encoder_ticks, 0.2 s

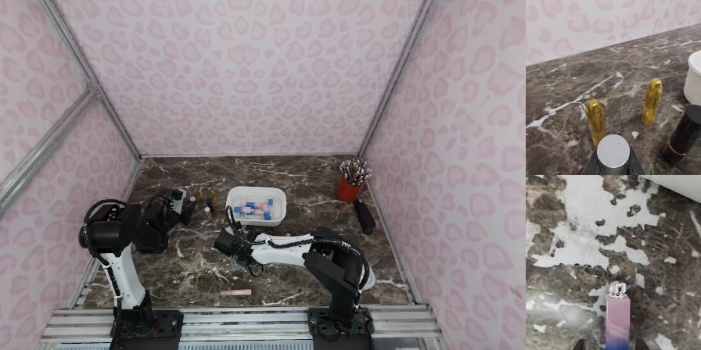R joints 63 103 63 -35 15 43, 202 3 35, 33 10 -94, 32 -95 1, 38. L joints 1 115 30 69 30 9, 425 228 59, 84 -48 -25, -50 -87 0, 20. Camera -115 -56 885, 64 -1 -77, -1 -100 1
2766,3222,2760,1652,2217,2538,38,2054,3356,2384,2837,2388,2153,20

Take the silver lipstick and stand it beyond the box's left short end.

2757,3232,2736,1687,2212,2526,40,2055,3358,2383,2827,2390,2152,0
